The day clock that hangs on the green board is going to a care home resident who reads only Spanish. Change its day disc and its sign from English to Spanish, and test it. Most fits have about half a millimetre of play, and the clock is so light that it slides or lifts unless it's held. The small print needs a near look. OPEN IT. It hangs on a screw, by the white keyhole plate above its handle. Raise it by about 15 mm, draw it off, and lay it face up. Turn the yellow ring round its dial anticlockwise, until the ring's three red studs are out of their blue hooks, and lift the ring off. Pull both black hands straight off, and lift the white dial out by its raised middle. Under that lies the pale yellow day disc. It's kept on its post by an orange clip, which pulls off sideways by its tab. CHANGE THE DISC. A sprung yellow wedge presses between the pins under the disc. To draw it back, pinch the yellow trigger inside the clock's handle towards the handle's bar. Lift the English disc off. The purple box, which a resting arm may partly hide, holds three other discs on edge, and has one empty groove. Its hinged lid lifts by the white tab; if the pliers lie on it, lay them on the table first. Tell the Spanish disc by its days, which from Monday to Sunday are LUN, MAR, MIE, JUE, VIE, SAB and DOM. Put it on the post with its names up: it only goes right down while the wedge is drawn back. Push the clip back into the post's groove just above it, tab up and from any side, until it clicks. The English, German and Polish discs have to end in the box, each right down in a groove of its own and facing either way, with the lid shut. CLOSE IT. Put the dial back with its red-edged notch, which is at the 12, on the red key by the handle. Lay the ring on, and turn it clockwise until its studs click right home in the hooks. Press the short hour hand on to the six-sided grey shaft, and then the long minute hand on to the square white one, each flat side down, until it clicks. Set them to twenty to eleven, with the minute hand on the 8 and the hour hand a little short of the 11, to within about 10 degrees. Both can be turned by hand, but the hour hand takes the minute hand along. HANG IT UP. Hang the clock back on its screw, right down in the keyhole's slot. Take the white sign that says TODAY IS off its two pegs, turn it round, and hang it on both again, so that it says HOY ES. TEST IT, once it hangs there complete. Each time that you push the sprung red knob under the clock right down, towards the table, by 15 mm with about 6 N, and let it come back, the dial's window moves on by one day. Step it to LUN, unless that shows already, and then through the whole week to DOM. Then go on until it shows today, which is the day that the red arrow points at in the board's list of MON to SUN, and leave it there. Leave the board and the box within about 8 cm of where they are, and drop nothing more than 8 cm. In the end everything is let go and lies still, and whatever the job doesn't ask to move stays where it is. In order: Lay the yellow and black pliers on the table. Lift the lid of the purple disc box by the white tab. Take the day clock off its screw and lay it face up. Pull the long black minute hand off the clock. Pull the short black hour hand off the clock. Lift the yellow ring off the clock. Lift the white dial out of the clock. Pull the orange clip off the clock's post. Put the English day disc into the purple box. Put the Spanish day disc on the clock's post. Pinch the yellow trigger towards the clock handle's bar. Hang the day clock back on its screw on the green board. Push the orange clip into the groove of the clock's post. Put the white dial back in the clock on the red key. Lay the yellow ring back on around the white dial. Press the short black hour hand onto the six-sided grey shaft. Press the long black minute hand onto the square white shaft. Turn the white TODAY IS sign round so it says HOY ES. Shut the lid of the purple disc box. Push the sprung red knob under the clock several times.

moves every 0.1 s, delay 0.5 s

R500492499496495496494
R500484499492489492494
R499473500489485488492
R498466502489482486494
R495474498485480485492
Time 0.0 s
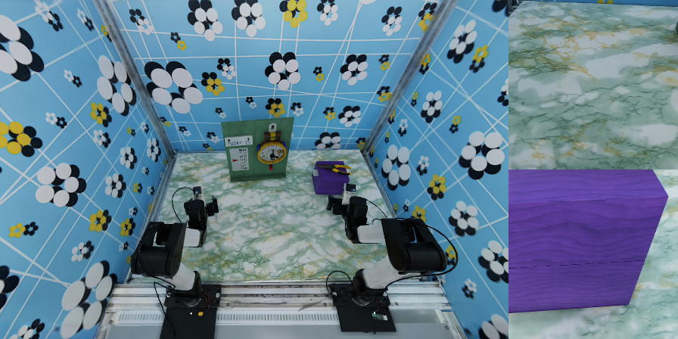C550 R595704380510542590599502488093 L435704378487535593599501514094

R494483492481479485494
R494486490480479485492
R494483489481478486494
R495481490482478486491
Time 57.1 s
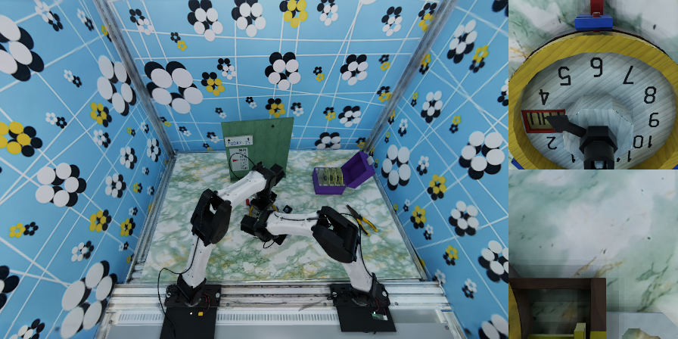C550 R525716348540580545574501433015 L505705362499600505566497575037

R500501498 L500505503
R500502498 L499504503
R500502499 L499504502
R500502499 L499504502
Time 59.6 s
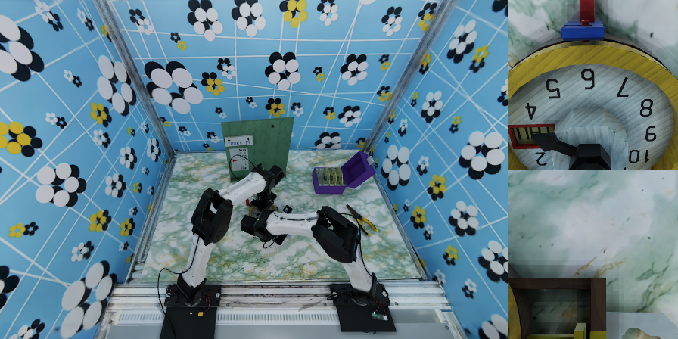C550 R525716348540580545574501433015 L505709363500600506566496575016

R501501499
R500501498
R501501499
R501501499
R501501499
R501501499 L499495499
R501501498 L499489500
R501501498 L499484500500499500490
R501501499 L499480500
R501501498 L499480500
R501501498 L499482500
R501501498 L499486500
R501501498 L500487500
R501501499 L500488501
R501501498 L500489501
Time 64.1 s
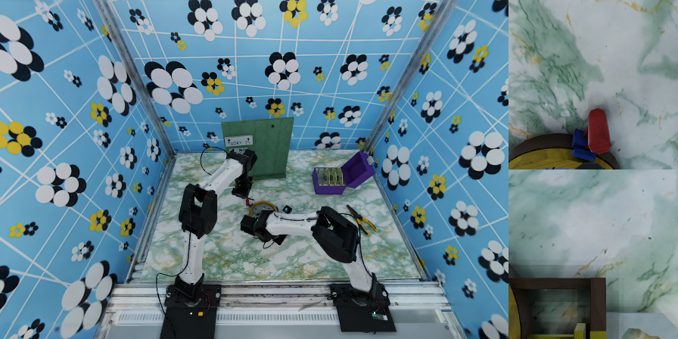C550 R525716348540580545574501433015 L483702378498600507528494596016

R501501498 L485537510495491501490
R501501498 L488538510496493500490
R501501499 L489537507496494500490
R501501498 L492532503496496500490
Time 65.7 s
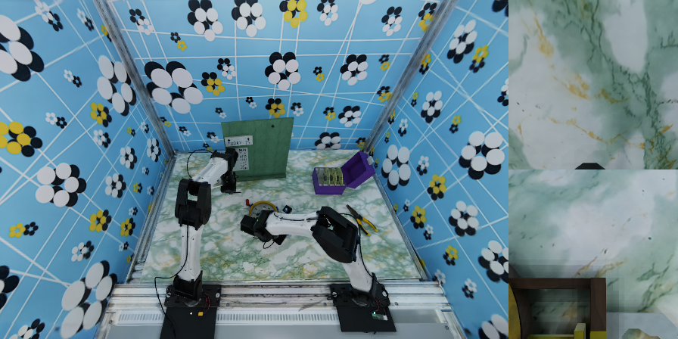C550 R525716348540580545574501433015 L466713391497600509496491599016

R501501498 L498522491494500501514
R501501498 L498522490494500501514
R501501498 L499518492494500501512
R501501498 L500511495496500500500
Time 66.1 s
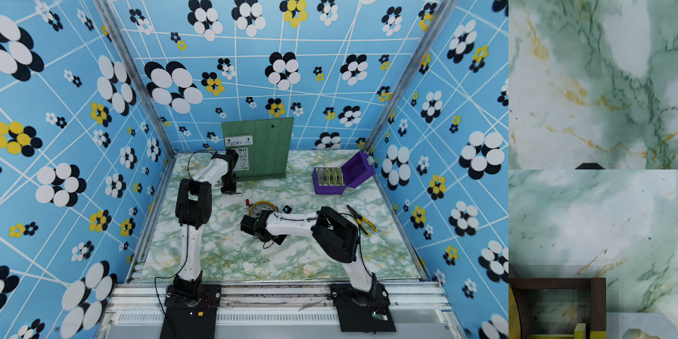C550 R525716348540580545574501433015 L466715392497600509496490599016

R501501498 L500503498
R501501498
R501501498 L500498499
R501501498 L500498499
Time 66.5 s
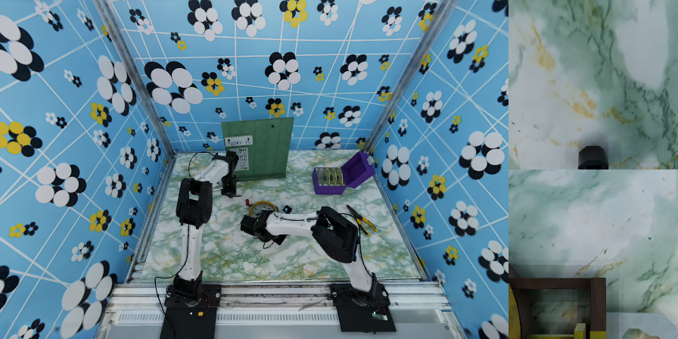C550 R525716348540580545574501433015 L466718390497600506496493600028

R501501498 L500498500
R501501498 L500498500
R501502498 L500498500
R501501499 L500498500
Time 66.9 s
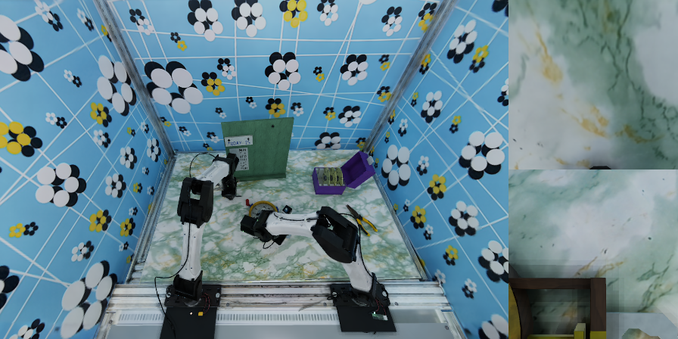C550 R525716348540580545574501433015 L466721390497600504496496600029

R501501498
R501501498 L500498501
R501501498 L500498501
R501501499 L500498501
R501501498 L500498502
R501501499 L501498502
R501501498 L500498502
R501501498 L500499501
R501501498
R501501498 L504480497501503500500
R501501498 L507460495501506500500
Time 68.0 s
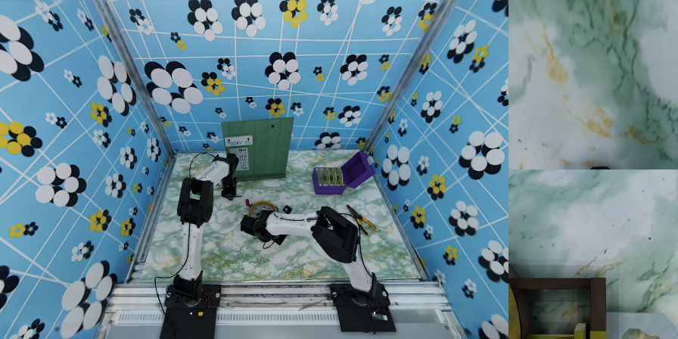C550 R525716348540580545574501433015 L466721389497600503496497600029

R501501499 L515450490501514500500
R501501499 L522446485501521500500
R501501498 L528458477501527501500
R501501498 L530472474499529501500
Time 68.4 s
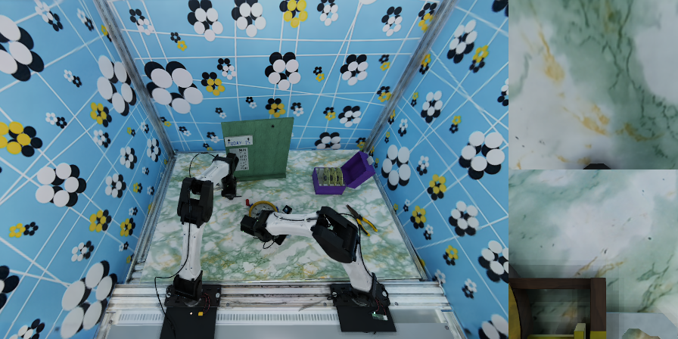C550 R525716348540580545574501433015 L466720389497600503496496600029

R501501498 L528485474499529501500
R501501498 L525492476499529501500
R501501499 L525494477500529501506
R501501499 L526494477501529501506
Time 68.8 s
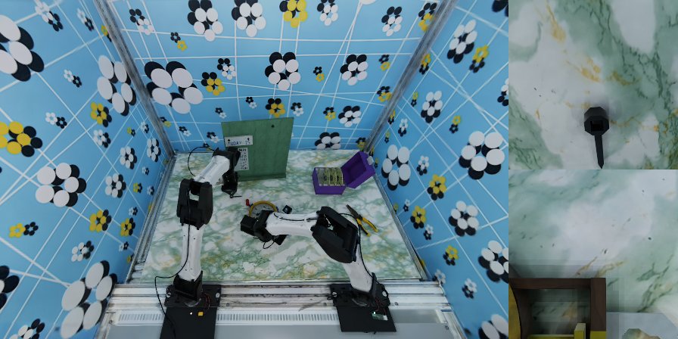C550 R525716348540580545574501433015 L469709389498600505507495600029

R501501498 L526495478501529500505
R501501498 L526495479502529500500
R501501498 L526495480502529500500
R501501498 L527495481502530500500
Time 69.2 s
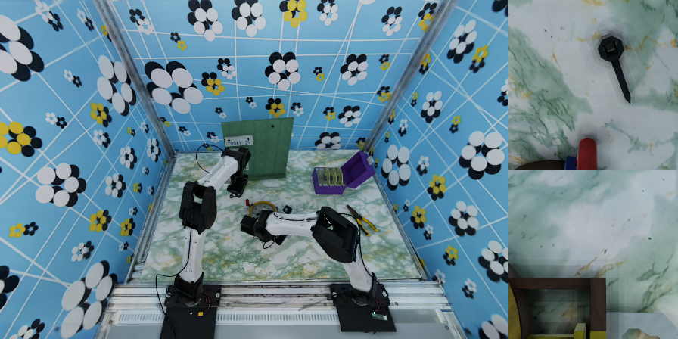C550 R525716348540580545574501433015 L479705382498600505534496594030

R501501499 L528495482503530499500
R501501499 L526495482503529499500
R501501499 L518495487503521499500
R501501498 L516495490503519499506
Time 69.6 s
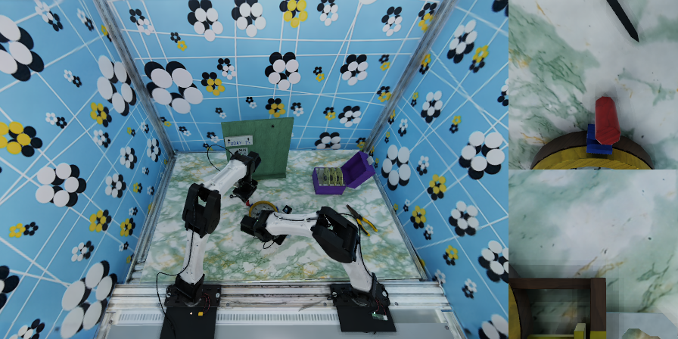C550 R525716348540580545574501433015 L487704375499600504558498581035

R501501498 L515495491503518499506
R501501499 L515495491503517499500
R501501498 L514495492503515499500
R501501498 L512497494503512499500
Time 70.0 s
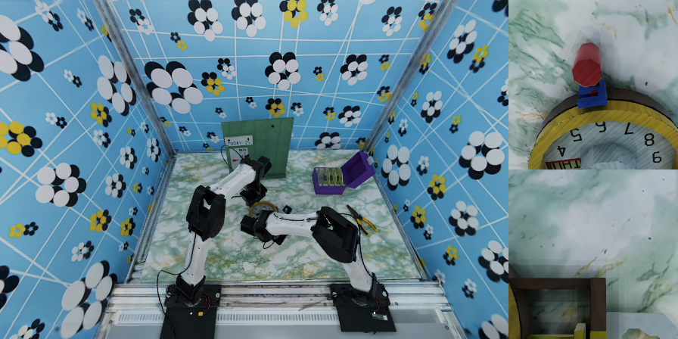C550 R525716348540580545574501433015 L496705369500600503578498562035

R501501498 L510499495503510499500
R501501498 L509500496503510499500
R501501498 L510502495503510499500
R501501499 L509503495502509499500
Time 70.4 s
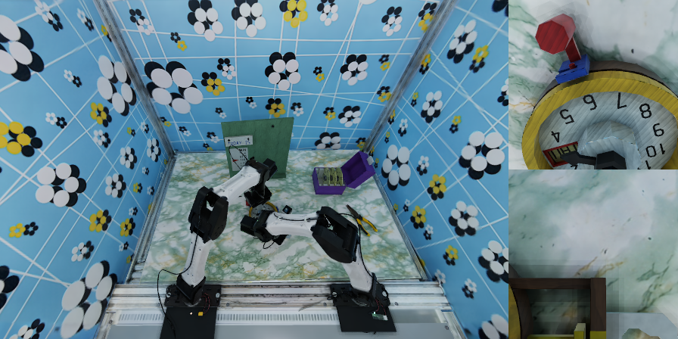C550 R525716348540580545574501433015 L500704367501600503587498549041

R500501499 L508503496502508499500
R501501499 L506501498502506499500
R501501499 L505501498502505499500
R501501498 L504501498502503500500
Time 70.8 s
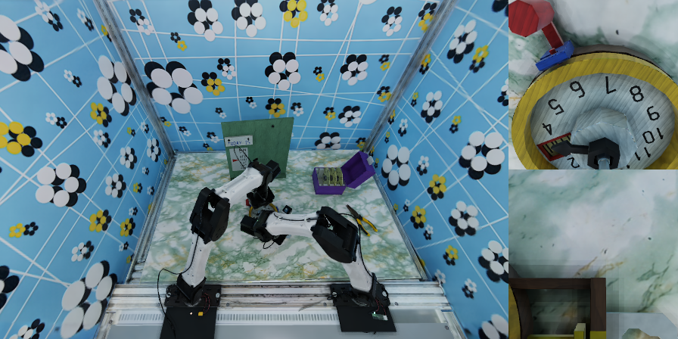C550 R525716348540580545574501433015 L502705365501600504591497541041

R501501499 L504501498502503500500
R501501498 L504501498502503500500
R501501498 L503501499502502500500
R501501499 L502501499
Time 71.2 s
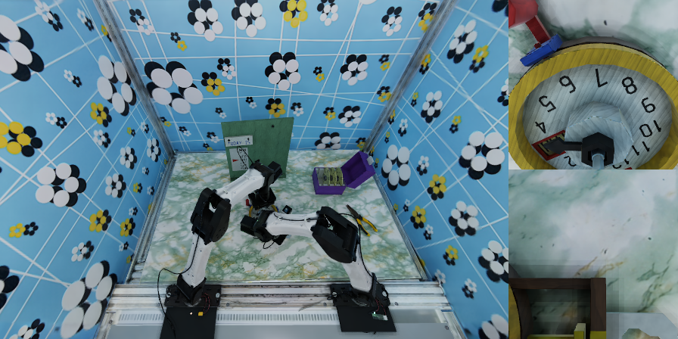C550 R525716348540580545574501433015 L504705364502600504593497536041

R501501499
R501501498 L500498502
R501501498 L500496502
R501501499 L500496502
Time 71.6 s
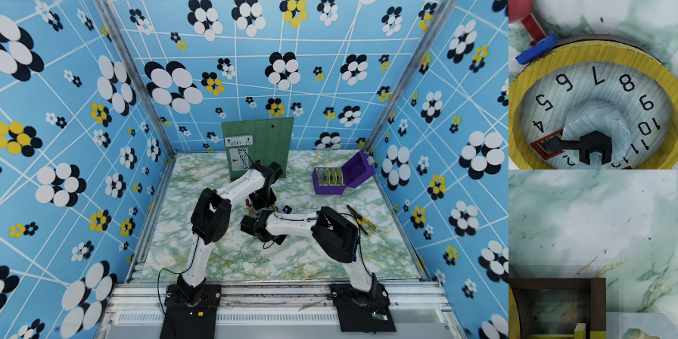C550 R525716348540580545574501433015 L504705364502600504594497535041

R501501499 L500496501
R501501498 L500498500
R501501498
R501501498
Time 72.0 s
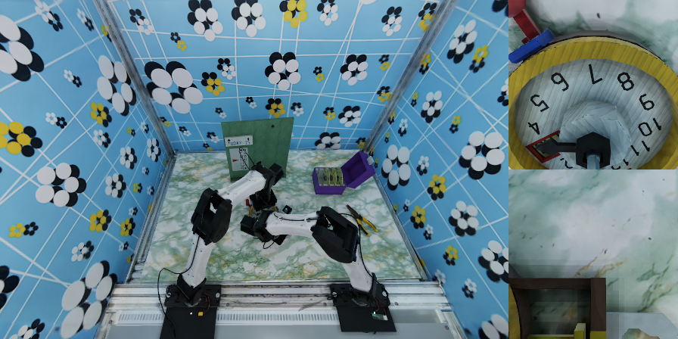C550 R525716348540580545574501433015 L505706363502600504594497534041

R501501499
R501501498
R501501498 L500505500
R501501498 L501509500
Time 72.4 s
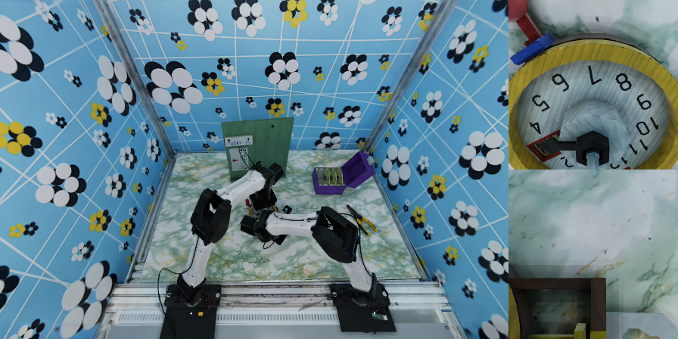C550 R525716348540580545574501433015 L505706364502600505594496534041

R501501498 L501512499
R501501498 L501512499
R501501498 L502510500
R500501498 L501509501
R501501499 L501511501
R501501499 L500514500
R501501499 L500512500
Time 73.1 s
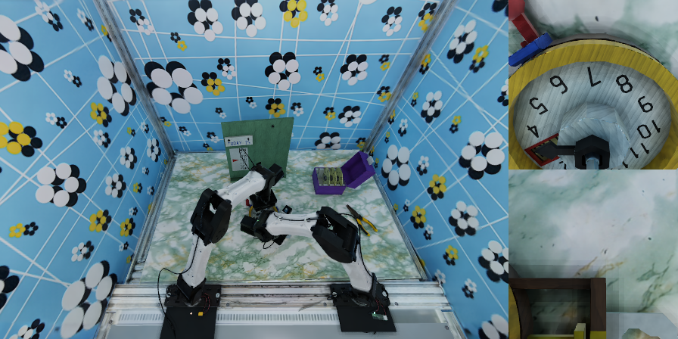C550 R525716348540580545574501433015 L505707363502600506594496534041

R501501498 L500510500
R501501498 L500508500
R501501498 L499508499
R501501499 L499508499
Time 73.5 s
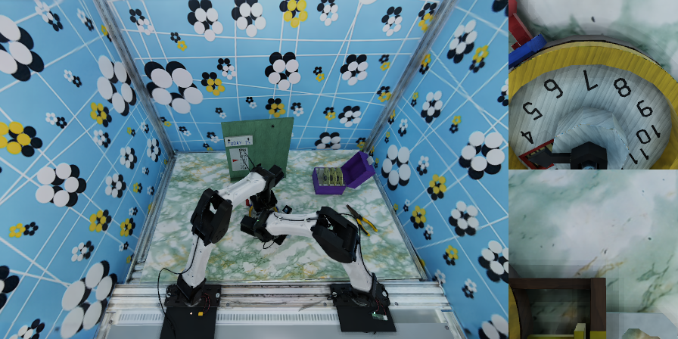C550 R525716348540580545574501433015 L505709364503600506594495533041

R501501498 L499508499
R501501498 L499507499
R501501498 L499507499
R501501498 L499507499
R501501498 L499506499
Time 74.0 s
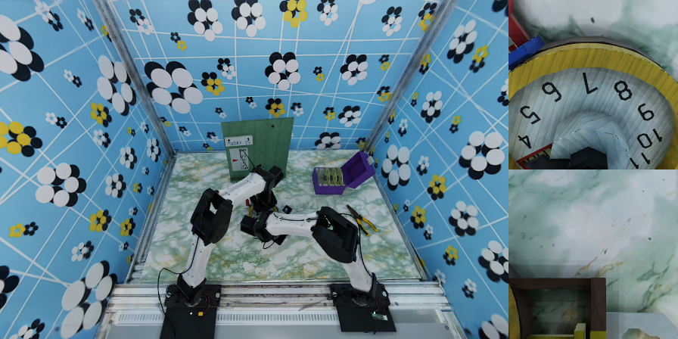C550 R525716348540580545574501433015 L505709364503600506594495533041

R501501499 L499506499
R501501498 L499504499
R501501498
R500501498
R500501498
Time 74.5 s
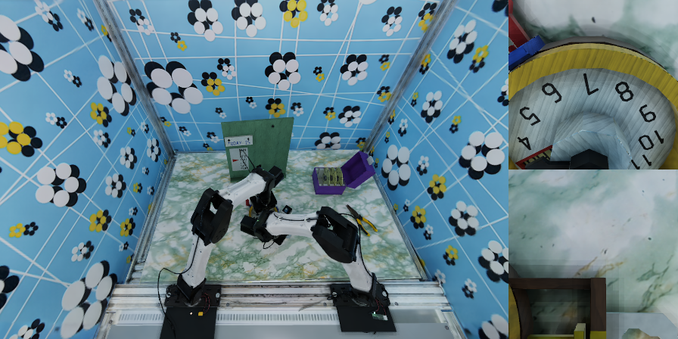C550 R525716348540580545574501433015 L505710364503600506594495533041

R501501499
R501501499 L500500500500500500460
R500501498 L500500500500500500460
R500501498 L500500500500500500481
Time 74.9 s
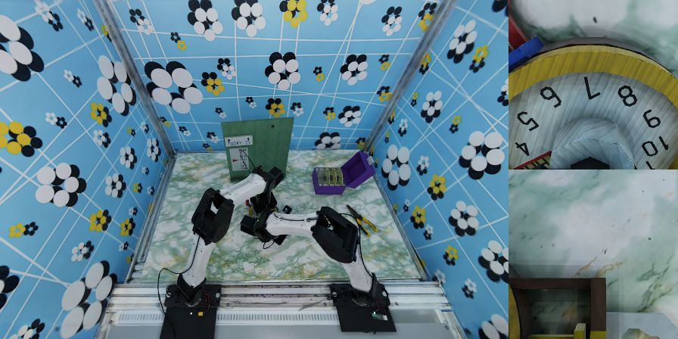C550 R525716348540580545574501433015 L505711364502600506594496533041

R500501499 L500500500500500500481
R501501498 L500500500500500500481
R501501499 L500492500
R501502498 L500484500
R501501498 L500477500
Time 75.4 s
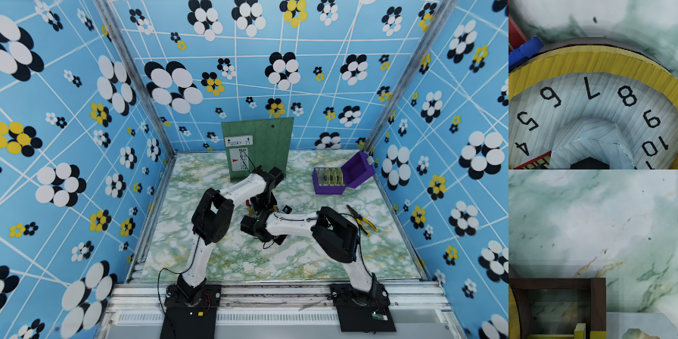C550 R525716348540580545574501433015 L505711364502600506594496534020

R501501498 L500470500
R501501498 L499475500
R501501498 L499482499
R501501498 L499488499
R501501498 L500489500
R501501498 L501490501
R501501498 L501492501
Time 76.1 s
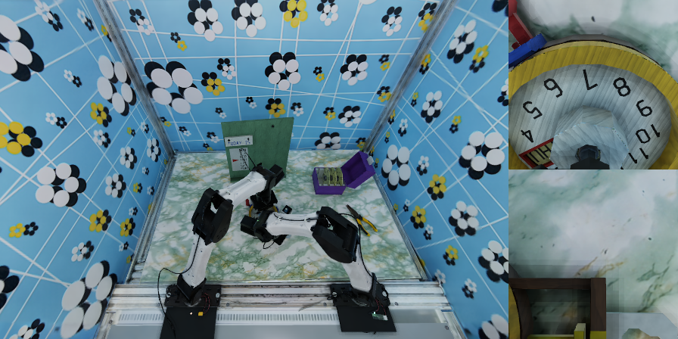C550 R525716348540580545574501433015 L506708364502600505594496534020

R501501498 L500494501
R501501499 L501494501
R501501498 L501494501
R500501498 L501495501
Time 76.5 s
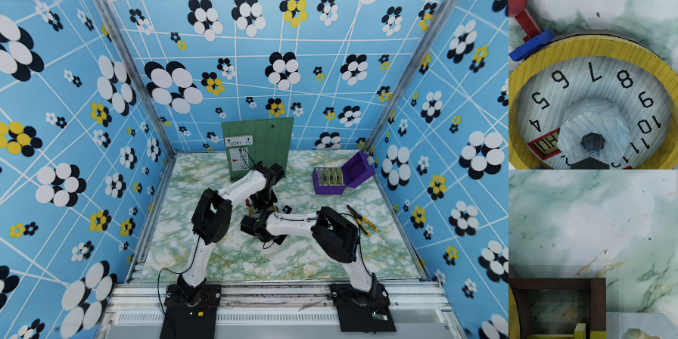C550 R525716348540580545574501433015 L505706363501600504594498534020

R501501498 L501496501
R501501498 L500498501
R501501498
R501501498
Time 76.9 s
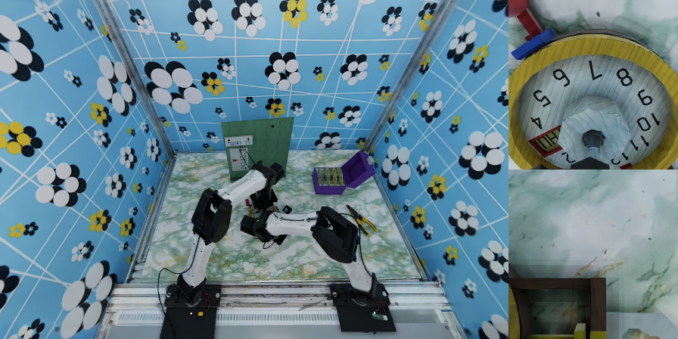C550 R525716348540580545574501433015 L505705363501600504594498534020

R500501498
R501501498 L487500503500492499490
R501501499 L474500506500484499490
R500501498 L463501508500477499490
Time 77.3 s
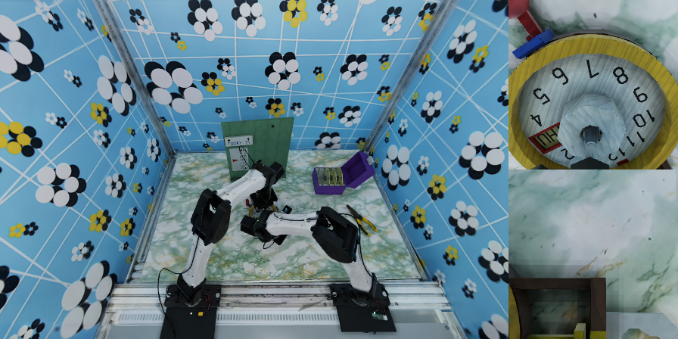C550 R525716348540580545574501433015 L505704363502600505594497534020

R501501498 L458503510499474500490
R501501498 L460506510499473500490
R501501498 L463507508499474500490
R500501498 L463507507499474500490
R500501498 L462506508499473499490
R500501498 L461506508499473499490
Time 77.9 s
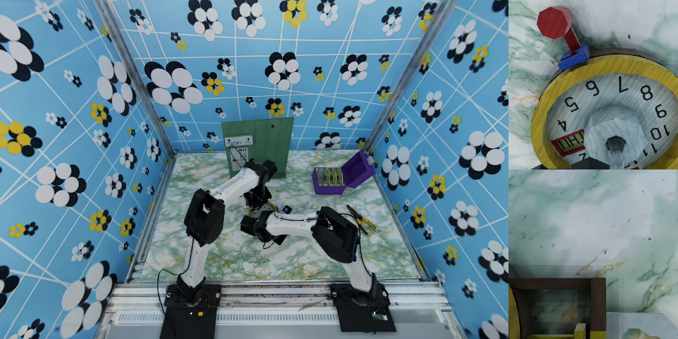C550 R525716348540580545574501433015 L497702365502600506588496547020

R501501498 L461506508499473499490
R500501499 L462507507499473499490
R500501498 L462507506498474499490
R500501498 L462508506498474499490
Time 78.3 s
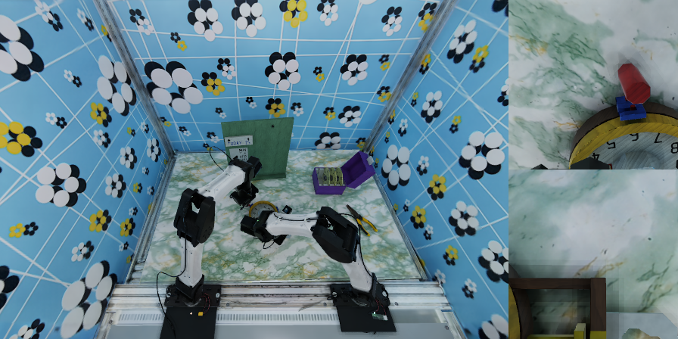C550 R525716348540580545574501433015 L484702369500600506572496569020

R500501498 L462508506498474499490
R501501498 L462514505498475499490
R500501499 L462520505498476499490
R500501498 L473519503498482499490
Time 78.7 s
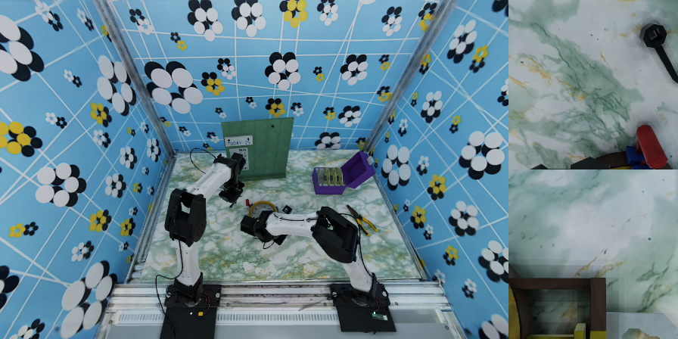C550 R525716348540580545574501433015 L471701372498600507550495586020

R500501498 L477525503498486499490
R500501499 L480529504498488499490
R500501498 L480534502497489499490
R500501498 L481534503497490499490
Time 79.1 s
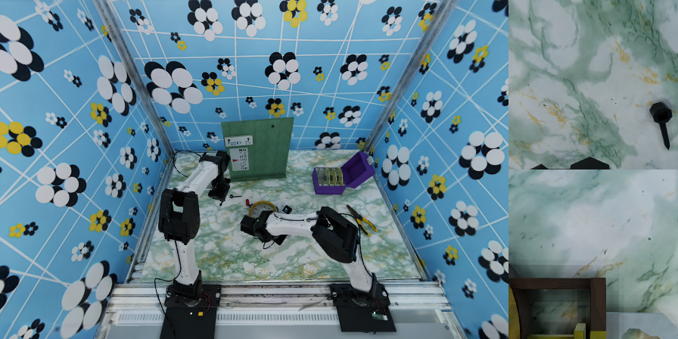C550 R525716348540580545574501433015 L459702375497600507528494596020

R500501498 L487532501496493499490
R500501499 L493532499496496499490
R500501498 L496532498496497499490
R500501499 L496532497495498499490
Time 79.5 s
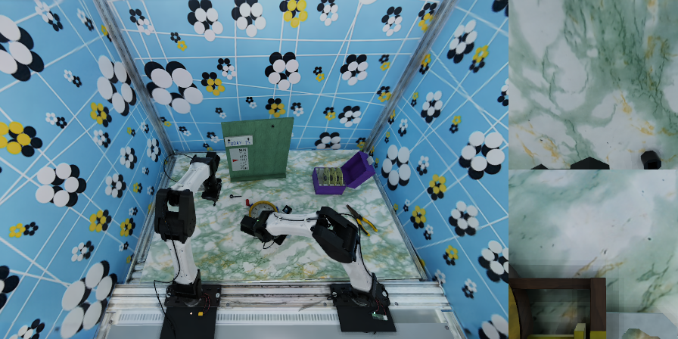C550 R525716348540580545574501433015 L449705377496600508510493599020

L496530496495498499490
R500501498 L497529495495498499490
R500501498 L499528494495499499490
R500501499 L500529494495499499490
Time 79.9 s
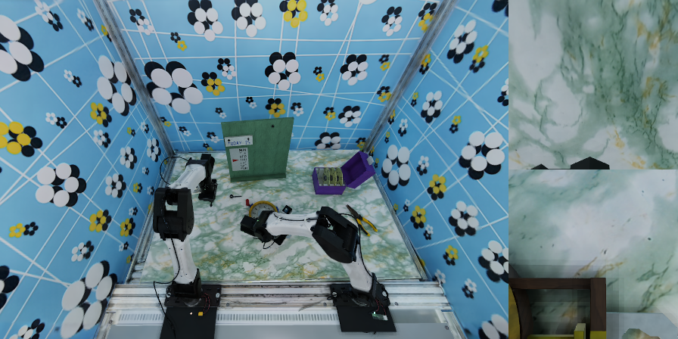C550 R525716348540580545574501433015 L445709379496600509503492600020

R500501498 L500529494495499499490
R500501498 L500527493495499499490
R500501498 L500523494495499499490
R500501499 L500521494495499499490
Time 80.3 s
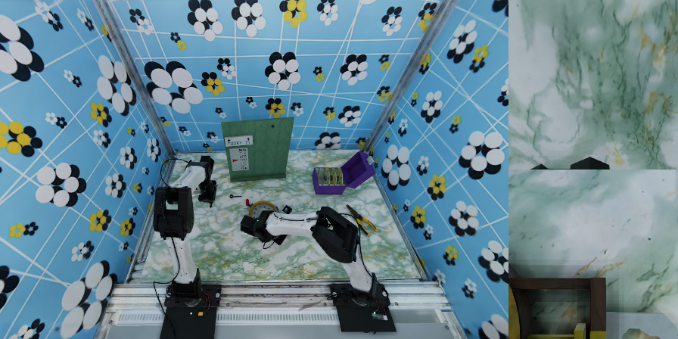C550 R525716348540580545574501433015 L444713379496600509501491600020

R500501498 L500520493494500499490
R500501498 L500520493494500499514
R500501499 L500520493494500499514
R500501498 L500517493495500499513
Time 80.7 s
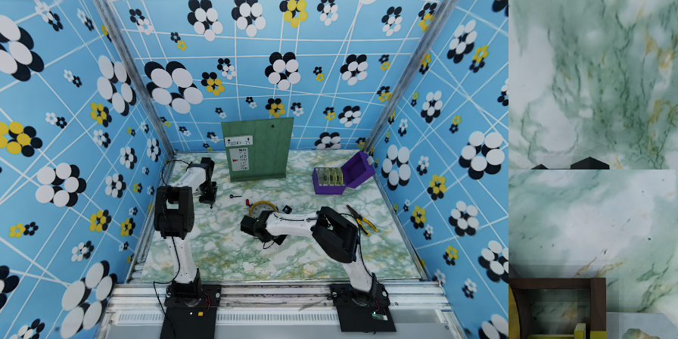C550 R525716348540580545574501433015 L444715380496599509501491600020

R500501498 L500510495
L500504498
R500501499
R500501498
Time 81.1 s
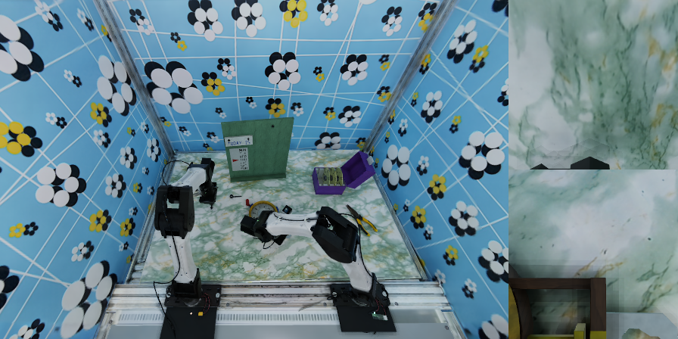C550 R525716348540580545574501433015 L444717379496600508501492600026

R500501498
R500501498
R500501498
R500501499
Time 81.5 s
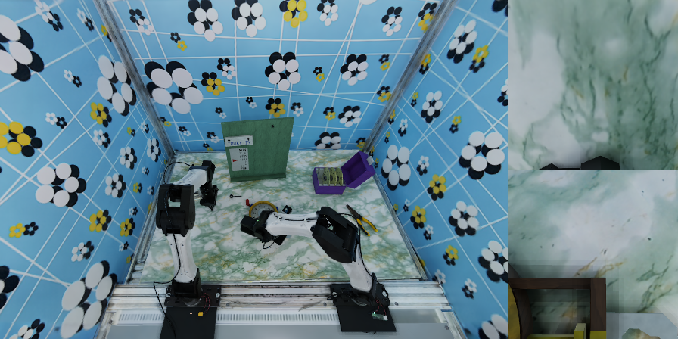C550 R525716348540580545574501433015 L444720378496600504500496600033

R500501498
R500501498
R500501498
L502481499500503500500
R500501498 L505463498500506500500
R500501498 L513454496501513500500
R500501499 L520450495502520500500
R500501499 L525456490501525500500
R500501498 L527464489501528500500
R500501498 L525473489501528500500
R500501498 L524477490501528500500
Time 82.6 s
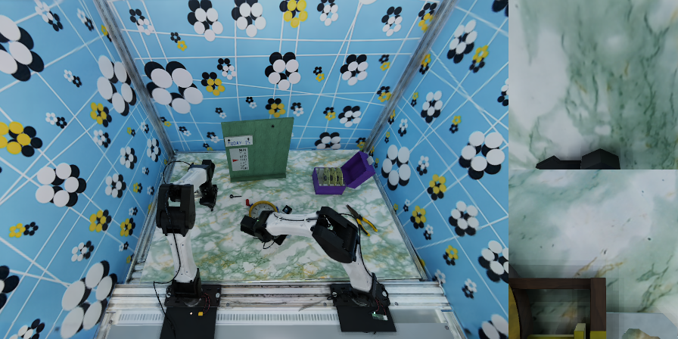C550 R525716348540580545574501433015 L444719378497600503502497600033

R500501499 L525479492502528500500
R500501498 L526480494503529500500
R500501498 L526481495504529499500
R500501499 L525482496504529499500
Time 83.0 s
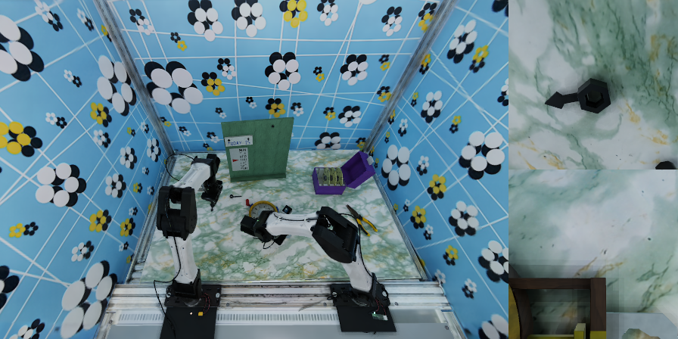C550 R525716348540580545574501433015 L451709377497600503525497597033

R500501499 L524482496505528499500
R500501498 L525482496505529499500
R500501498 L526482496505529499500
R500501499 L525483496504529499500
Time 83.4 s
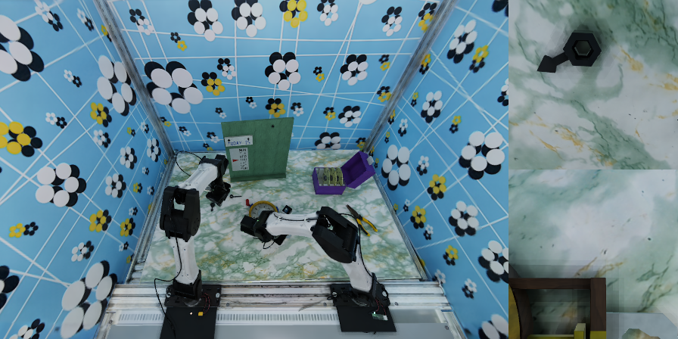C550 R525716348540580545574501433015 L458708374498600502550500587033

R500501498 L525483496504528499500
R500501498 L525483497504528499500
R500501498 L525485496504529499500
R500501498 L526486496504529499500
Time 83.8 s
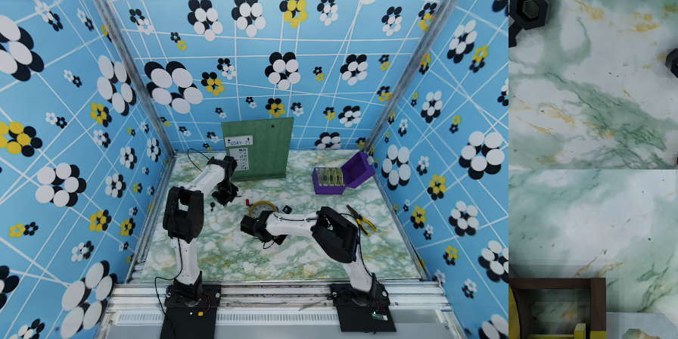C550 R525716348540580545574501433015 L465707372499600502572499570033

R500501498 L525487496503529499500
R500501498 L526487497503529499500
R500501498 L525489497503528499496
R500501498 L525492495502528500500
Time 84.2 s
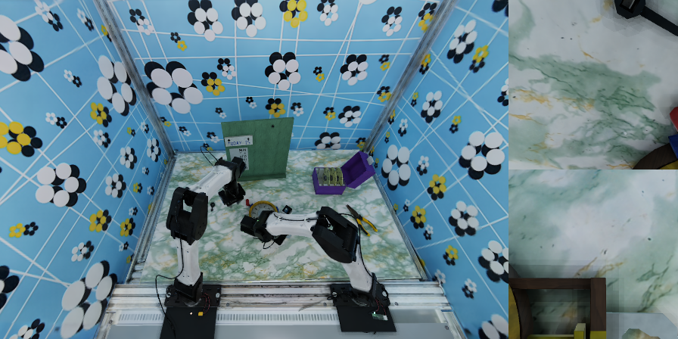C550 R525716348540580545574501433015 L472707370500600503586498551033

R500501498 L524497495502527500500
R500501498 L522500496502525500500
R500501498 L516499499502519500500
L511502502502513500500
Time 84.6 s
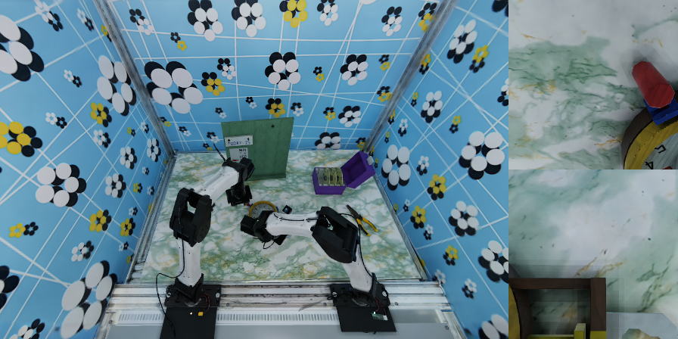C550 R525716348540580545574501433015 L481705368503600504597497522033

R500501498 L508504504503508499500
R500501498 L507505505503505499500
R500501498 L507506504503504499500
R500501498 L506508502502504500500
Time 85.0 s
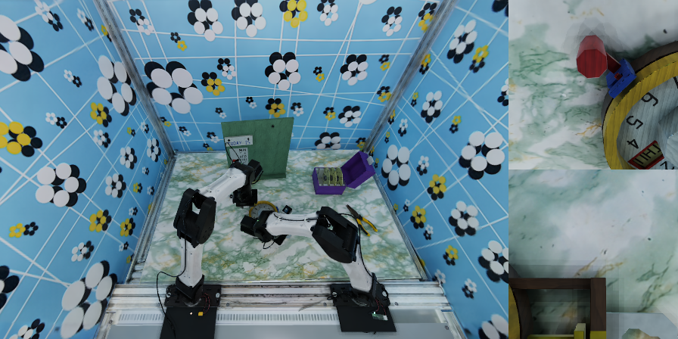C550 R525716348540580545574501433015 L487705365503600503600497497030

L506510500502504500500
R500501498 L506509500502504500500
R500501498 L505506500502503500500
L505503501502503500500
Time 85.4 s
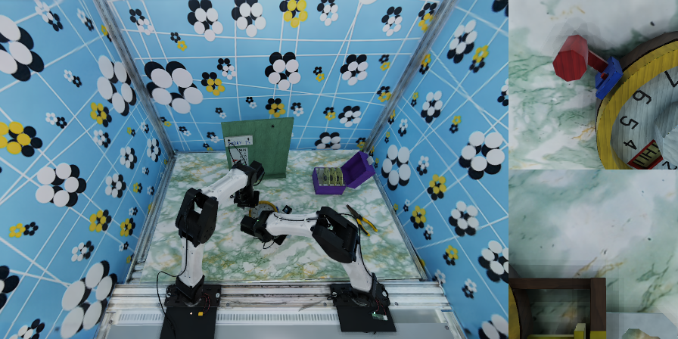C550 R525716348540580545574501433015 L488706365503600502599497490030

R500501498 L504501501
R500501498 L504501501
R500501498 L503501500
R500501498 L504501500
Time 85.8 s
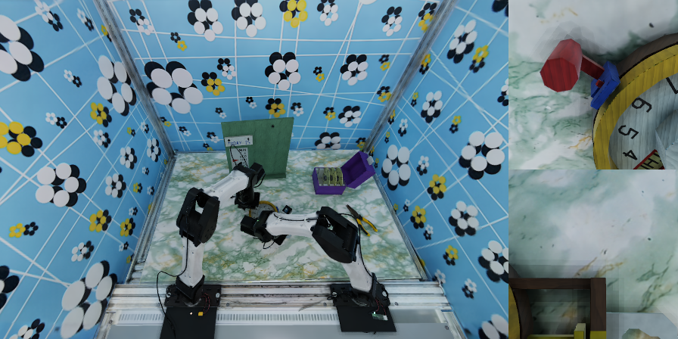C550 R525716348540580545574501433015 L489709365503600502599497489030

R500501498 L503500500
R500501498
R500501498
R500501498
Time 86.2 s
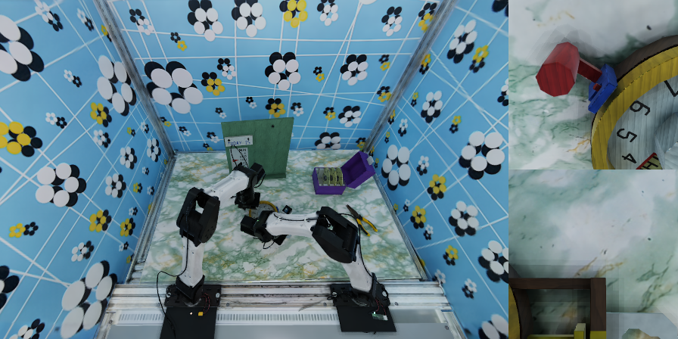C550 R525716348540580545574501433015 L489709365504600503599497488030

R500501498
R500501498
R500501498
R500501498
